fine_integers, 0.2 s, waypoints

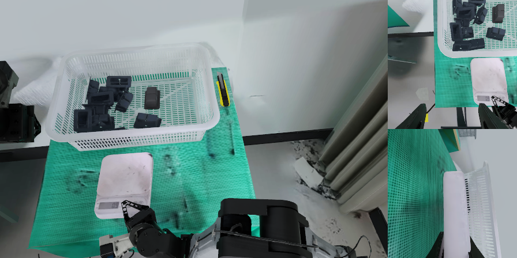R 195 184 57, 76 61 -21, 25 1 97, 23. L 277 352 318, 46 0 -89, 0 -100 0, 65. Camera -86 29 815, 56 -4 -83, -7 -100 0
19511,18365,5679,10678,18535,16113,2330,27655,35240,31756,30504,-43,7376,6486

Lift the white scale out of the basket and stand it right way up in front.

19377,18535,4850,10866,19324,15717,3729,27655,35252,31740,30512,-39,7367,6536
